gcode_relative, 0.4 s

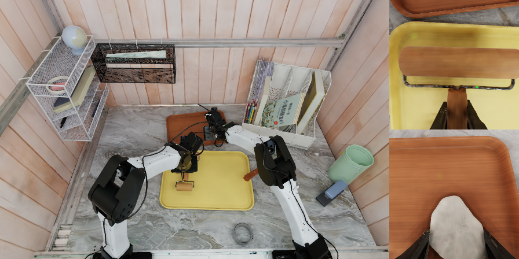R 559 -41 18, 64 6 -77, 10 -100 1, 64. L 348 92 51, 36 -5 -93, 0 -100 5, 22. Camera -120 62 880, 63 -1 -78, -1 -100 0

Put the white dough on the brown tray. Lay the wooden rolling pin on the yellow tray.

T1 G91 G1 X0.0 Y0.0 Z0.0 A0.0 B0.0 C0.0 S23.2
T2 G91 G1 X-0.3 Y-0.2 Z-11.2 A0.1 B0.1 C0.1 S0.0
